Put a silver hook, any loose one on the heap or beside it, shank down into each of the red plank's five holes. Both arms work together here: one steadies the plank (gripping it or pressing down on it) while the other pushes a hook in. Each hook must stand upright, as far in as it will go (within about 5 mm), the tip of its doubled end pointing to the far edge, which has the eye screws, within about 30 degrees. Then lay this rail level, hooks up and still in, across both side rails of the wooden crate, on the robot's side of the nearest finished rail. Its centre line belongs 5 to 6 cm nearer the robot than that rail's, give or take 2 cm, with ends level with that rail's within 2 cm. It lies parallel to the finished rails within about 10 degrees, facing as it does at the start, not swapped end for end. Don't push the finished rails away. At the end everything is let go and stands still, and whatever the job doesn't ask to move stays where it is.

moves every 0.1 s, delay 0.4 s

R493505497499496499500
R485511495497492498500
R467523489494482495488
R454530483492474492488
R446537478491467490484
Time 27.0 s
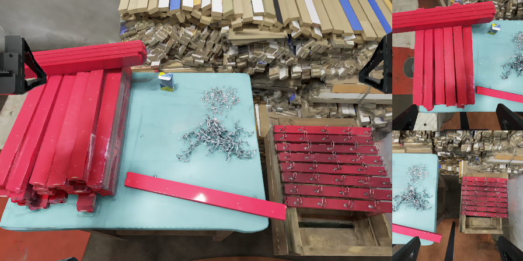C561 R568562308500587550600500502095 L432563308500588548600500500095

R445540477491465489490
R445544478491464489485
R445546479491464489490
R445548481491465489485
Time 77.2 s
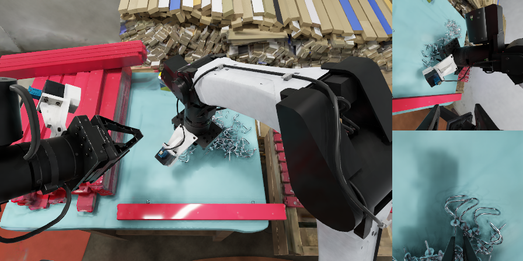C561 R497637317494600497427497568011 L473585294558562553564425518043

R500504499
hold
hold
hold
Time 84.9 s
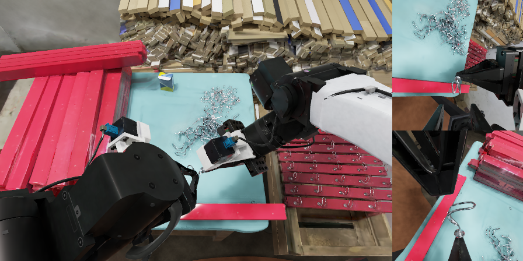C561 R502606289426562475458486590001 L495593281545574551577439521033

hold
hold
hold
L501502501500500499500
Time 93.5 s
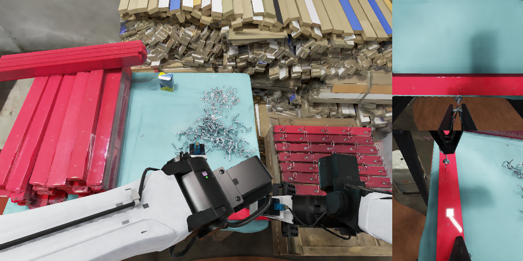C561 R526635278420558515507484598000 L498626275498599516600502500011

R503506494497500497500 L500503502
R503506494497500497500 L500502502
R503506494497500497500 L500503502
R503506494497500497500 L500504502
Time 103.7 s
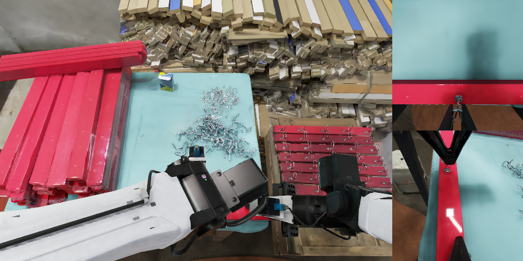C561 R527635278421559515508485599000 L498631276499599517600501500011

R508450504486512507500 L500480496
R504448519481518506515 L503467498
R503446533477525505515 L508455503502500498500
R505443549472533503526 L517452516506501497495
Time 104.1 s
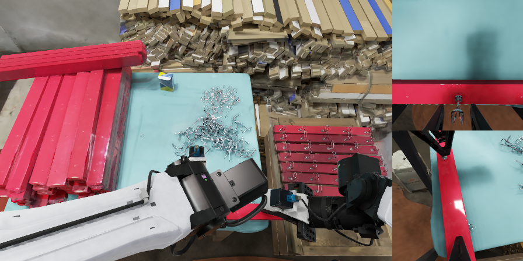C561 R536631276427567514519501598000 L498631276498599516600502500034

R505441557468538502516 L521455526509502498495
R506441560465541501521 L525472538511502500490
R506443560463543501513 L528489547513503502493
R506446555463543500507 L529512552514503503494
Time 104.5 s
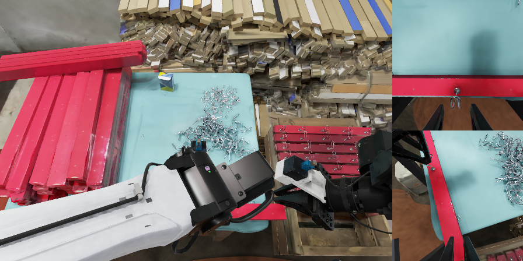C561 R540618285432572514537516592021 L501622277500598518600500500032

R506448551464542500500 L533525555515504501500
R503458536471534502500 L533531551515504498500
R500466524477528503500 L533532547515504496500
R496478506484518505500 L527520536512503495500
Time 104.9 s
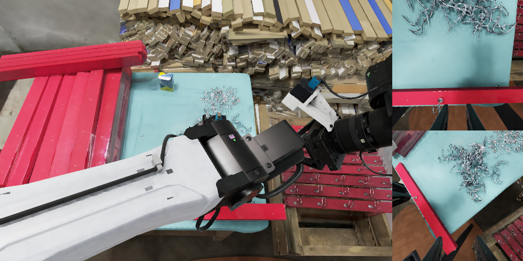C561 R543603306444582513568537563041 L509618289499596527600502498022

R493482501491511506500 L519513525509502495500
R492486499496506507500 L512503516507501496500
R492485503500503507500 L507498511505500497500
R492485506502502507500 L506497508504500498500
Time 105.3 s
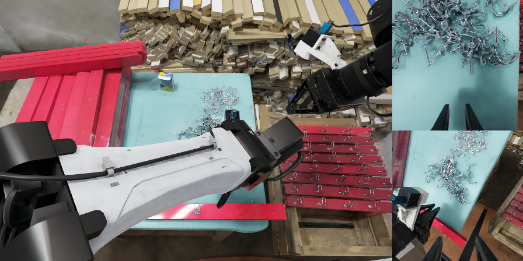C561 R547594317452587508585544530041 L516632301498593536600504495021

R492485507503501507500 L503498506503500499500
R492487506504501507500 L502498505
R492491504503500506500 L502498504
R494494503502500505500 L501499503
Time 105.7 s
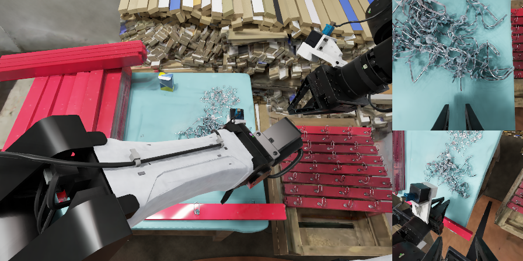C561 R547594315452588505586546523041 L518633304501592539600501494021

R496495502502500503500 L501499502
R498497502 L501499502
hold
hold
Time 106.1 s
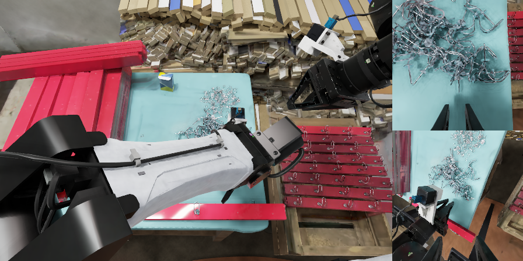C561 R545592316448585507584549524041 L518633305501592540600501494021

hold
hold
L501500501
L501501502
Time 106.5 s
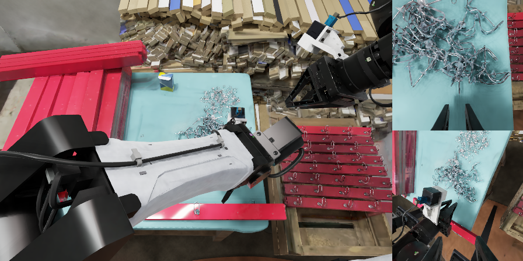C561 R544591317447584507583550524041 L518633305501591541600502494021

L502504504501499500493
L503506505502499499493
L504507506
L504507507503498499500
L502509507
L501510506
L501509506
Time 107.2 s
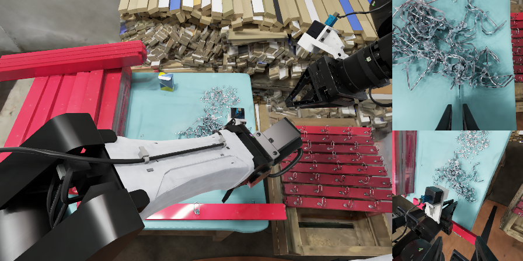C561 R544591317447584508583550524041 L519635306501591542600502494015

L500508505
L500506503
L500505502
L499504500
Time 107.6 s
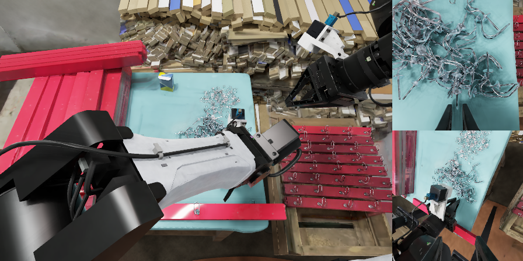C561 R544591317447584508583550524041 L519638308500590543600502496015

L498503499
L498502499
L498502499
L498503499
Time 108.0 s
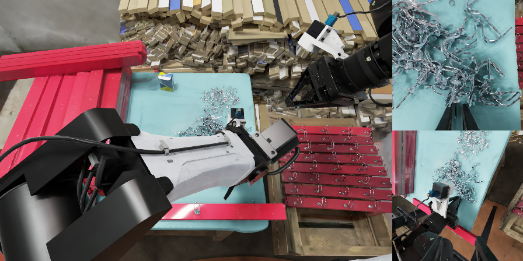C561 R544591317447584508583550524041 L520639309501590544600501496015

L498502499
L498502499
L498502499
L499501499
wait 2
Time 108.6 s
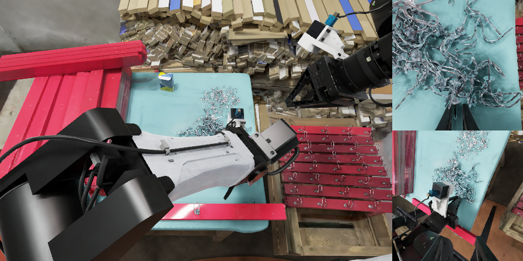C561 R545591317447585508583550524041 L520640309501590544600501496015

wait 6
L500500500500500500493
L500500500500500500493
hold
hold
hold
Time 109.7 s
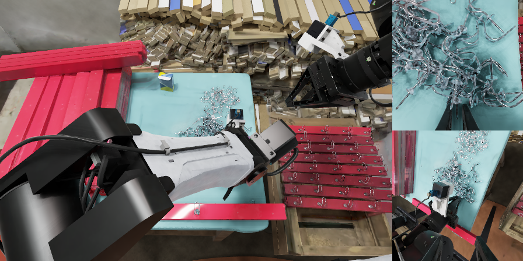C561 R545591317447585508583550524041 L519640309500590544600501496010

hold
L500500500500500500496
hold
hold
hold
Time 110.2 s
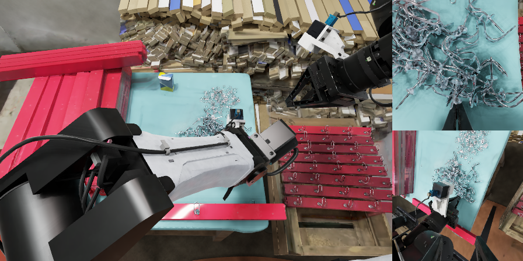C561 R545591317447585508583550524041 L519640309500590544600501496005

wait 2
L500499500
L500496500
L500493500
L500488500
L501484500
L502482501
L503480502
L504481502
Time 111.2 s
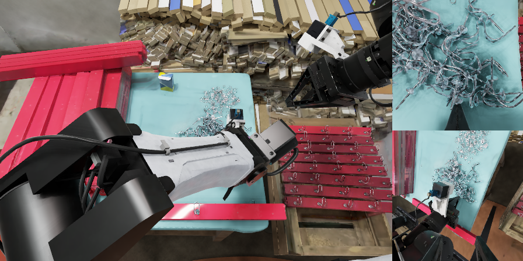C561 R545591317447585508583550524041 L519640309500590543600502496001

L505482502501500497500
L505482503502500496500
L506482503502500496500
L506482503502500496500
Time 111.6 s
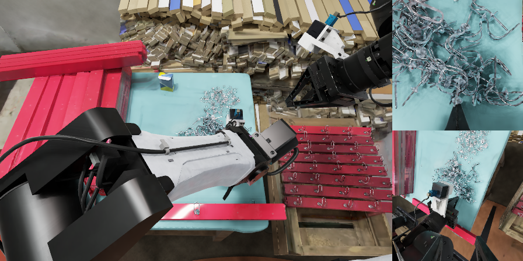C561 R545591317447585508583550524041 L518639308498591542600504496001

L506482503502500496500
L506484503502500496500
L505489503501500497500
L502496501
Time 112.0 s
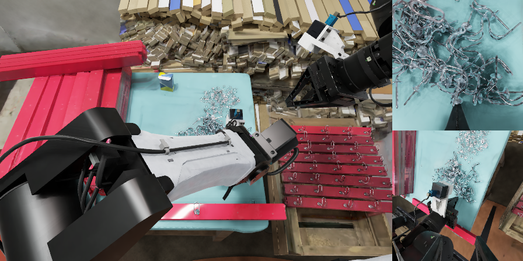C561 R545591317447585508583550524041 L518639308498591542600504496001

hold
L499503499
L500502499
L500502499
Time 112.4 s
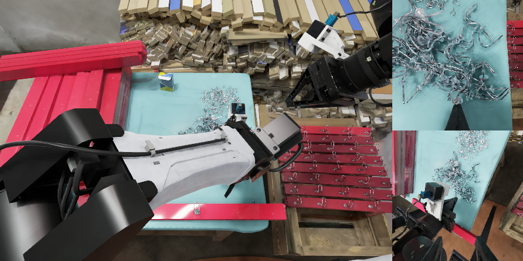C561 R545591317447585508583550524041 L520634309501590544600501496001

L500502499
L500502499
L500502499
L500502499
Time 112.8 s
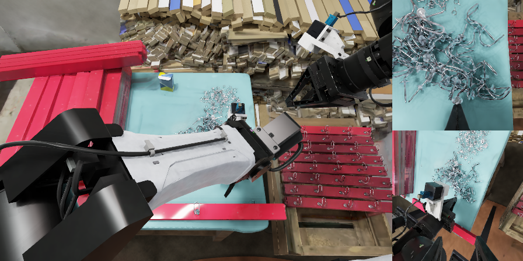C561 R545591317447585508583550524041 L519635309501590543600501496001

L500502499
hold
L500497500
L500493500
L499483496504505499500
L499473494508509497500
R499500499 L496466485516519493500
R499499498 L497463480524527491500
R491498488500496500500 L500463476531534488500
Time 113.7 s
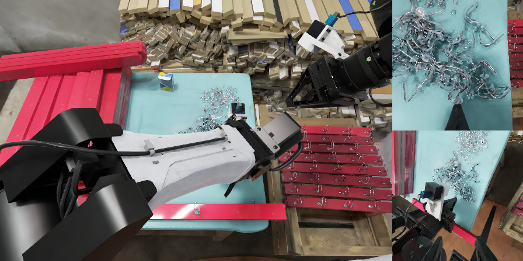C561 R545591317447585508583550524042 L519634309501590543600501496001

R483497477500493500500 L506461479535538486500
R470494459499487500500 L510457482538540483500
R461492447499483500500 L513453482540541482500
R458493442499482500500 L516452481538540482500
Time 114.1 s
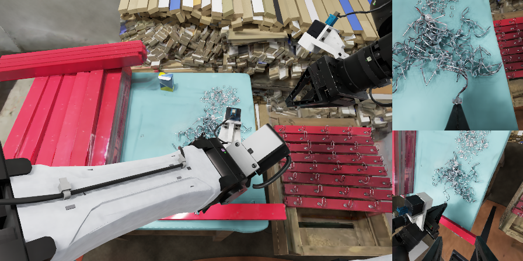C561 R544591316447585508583550525042 L514626300518583553596497473001

R459497443499482500500 L518451479536539482500
R469504459498487500500 L518456484529530484500
R477509474497492500500 L516463489522523487500
R487510489497498500500 L515471494515515490500
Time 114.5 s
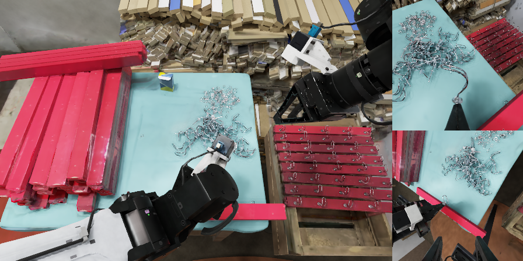C561 R533588302447585501579549538042 L510619292549561562578500438001

R492509498 L511479496510509493500
R496504502 L508485496506506494500
R498502503 L506489497504504495500
R498501502 L505491498504503496500
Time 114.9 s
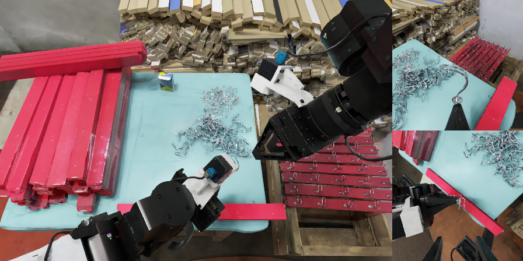C561 R524589290447585492573550547042 L513612288569542559562508422001

R498502501 L504491498503502496500
R498502501 L503493499503501496500
R498501500 L502494499502501497500
L501496500
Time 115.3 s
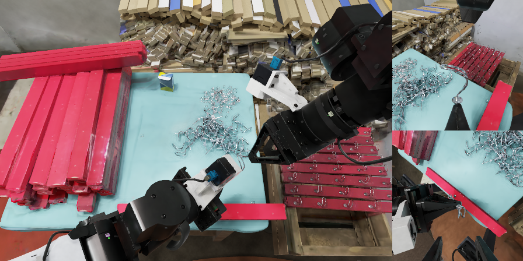C561 R524590290447585493573550546042 L514610288572539557559509420001

L501498500
hold
hold
hold
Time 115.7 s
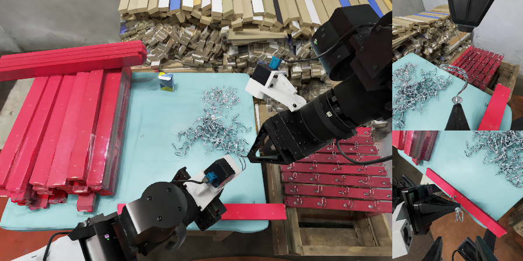C561 R524590290447585493573550546042 L515608288574536557558510419001

hold
hold
hold
R498502500
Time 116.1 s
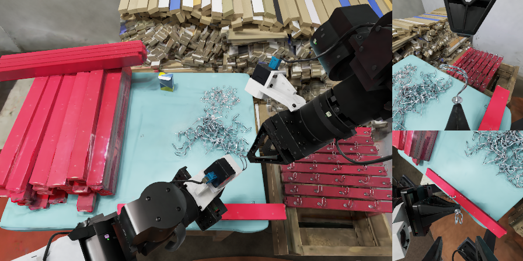C561 R523590290447585493573550546042 L515608288574535557558510419001

R497504500499502500500
R494509500499504500500
R492511501499507500500
R491512502499507500500
R491511504500506500500
R492511506501505500500
R492510506502503500500
R494508506502503500500
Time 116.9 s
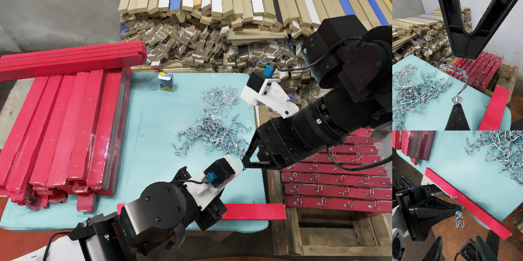C561 R521594288447585492575551542042 L515608288574535557558510419001

R495506505
R497504505
R499502504
R500501505502501500484
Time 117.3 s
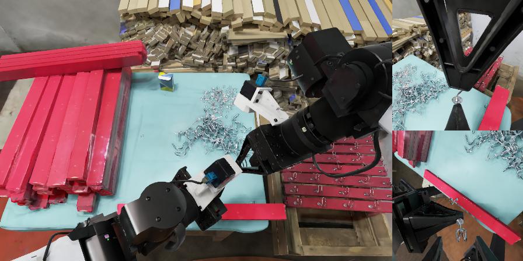C561 R518598288447584492576552539042 L515608288574535557558510419001

R501500504502500499484
R501500503502500499491
R501500503
R501500503
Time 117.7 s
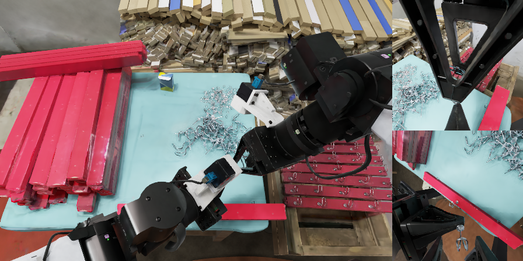C561 R517599289446584493577552538035 L515608288574535557558510419001

R501500502
R501500502501500499474
R501500501501500500474
R499499500500500501489
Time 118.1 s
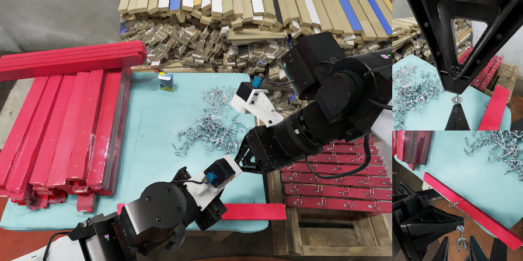C561 R517599289446584494577551539027 L515608288574535557558510419001

R499499500500500501490
R499499500500500501490
hold
hold
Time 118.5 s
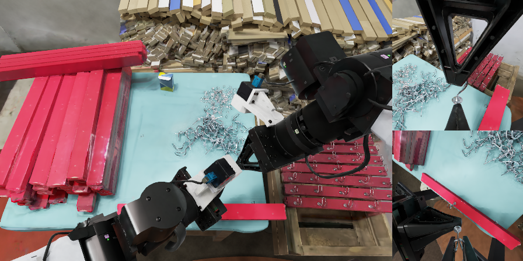C561 R518599289448585495577550539011 L515608288574535557558510419001

L500500500500500500520
L500500500500500500520
L500500500500500500514
hold
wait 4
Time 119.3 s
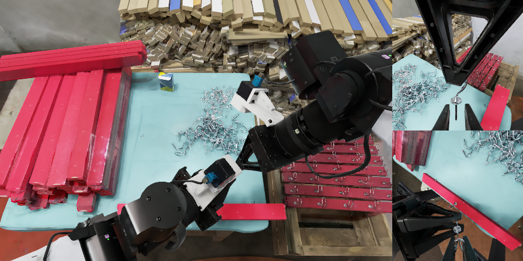C561 R518599289447585495577551539011 L515608288574535557558510419020

L497498497
L493497495
R501498500 L488498489497497500500
R503496501 L486499484494495500500
R511496498500504496490 L492517480484487500488
R518495496501507492490 L496537480474478502488
R533505488503515482490 L501556484467470503487
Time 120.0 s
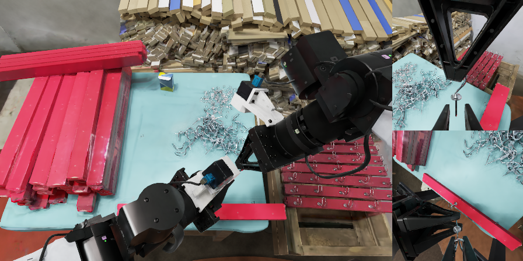C561 R518599289447585495577551539011 L513608286574535557558509419020

R546518480504521474490 L504559490466464502495
R556538472504527467490 L504546501475467498500
R560551473504531463490 L505534507483473494500
R552553480505529466490 L504523510491481492500
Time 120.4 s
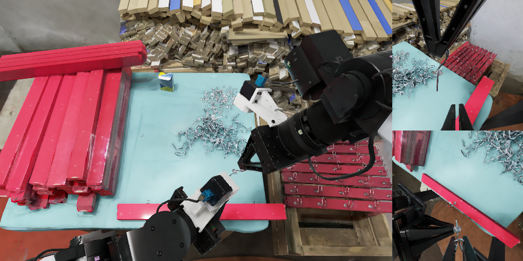C561 R520598289450587499580547537011 L514617276567550555565496424000

R544548490506526470490 L507516511497487491500
R529534501507520479490 L509505510500492491500
R517524507507514486490 L503508506500495496500
R508513510507509492490 L498509503499497500500
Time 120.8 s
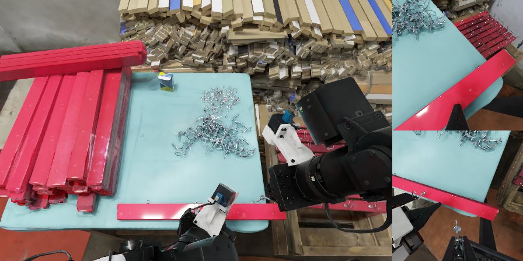C561 R535612276479597509597519517011 L513635274549567556582486445000

R504508509506506495490 L495509502499498502500
R504504508505504496490 L493509501499498503500
R505502507504503496490 L492509500499498503500
R505501505503502496490 L492509500498498504500
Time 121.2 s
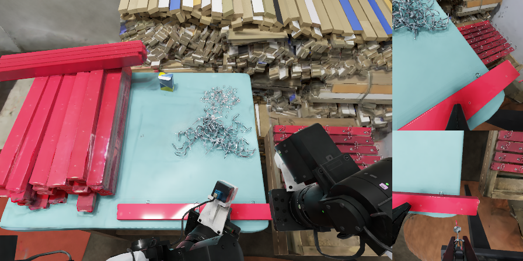C561 R541622273495599512600504504011 L518635276553561559583478449000

R506500504503501496490 L492509500499498504500
R506500504502501496490 L492509500499499504500
R506501503502501496490 L492509500499499504500
R505501503502501496490 L492509500499499505500
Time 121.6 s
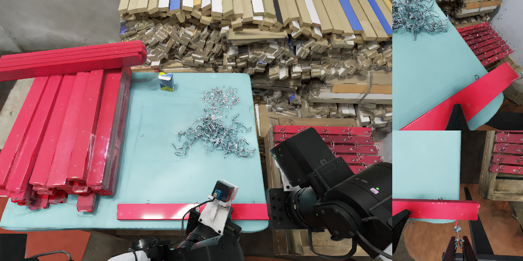C561 R540623274496599515600504501011 L518635276553560559583477449000

R503501502501501497490 L492509500499499505500
R502500501 L493508500499500504500
L493507500499500504500
L493508500499500504500
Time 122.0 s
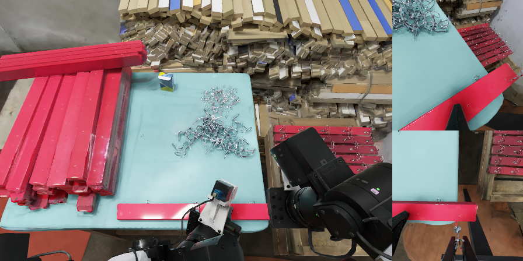C561 R541623275498599516600502501011 L518635277553560560583477450000

L493507499499500504500
L494507499499500504500
L494507499499500504500
L494507499499500504500
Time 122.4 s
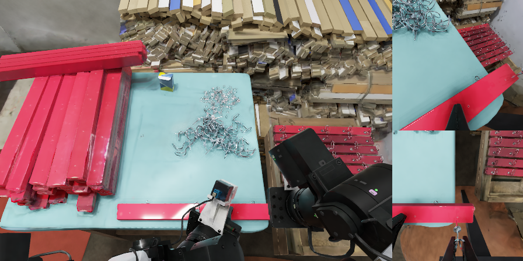C561 R542623275500599517600500500011 L518635277553560560583476450000

L494507499499500504500
L494507499499500504500
L494507499499500504500
R499500500 L494507499499500504500
R499501500 L494507499499500504500
R500503500 L494507499499500504500
R500505499 L494507499499500504500
R500506499 L494507499499500504500
R500507499 L494507499499500504500
R500506499 L494507499499500504500
R500505500 L494507499499500504500
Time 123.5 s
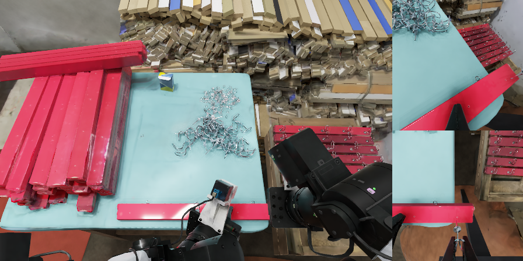C561 R542623275500599517600500500011 L518635277553560560583476450000

R500504500 L494507499499500504500
R500503500 L494507499499500504500
R500504500 L494507499499500504500
R500504499 L494507499499500504500
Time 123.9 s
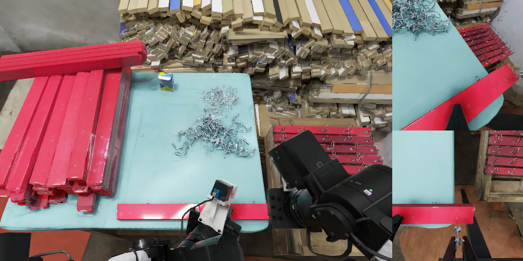C561 R542625275500599516600500500011 L518635277553560560583476450000

R500504499 L494507499499500504500
R500502500 L494507499499500504500
R500502500 L494507499499500504500
R500502501 L494507499499500504500
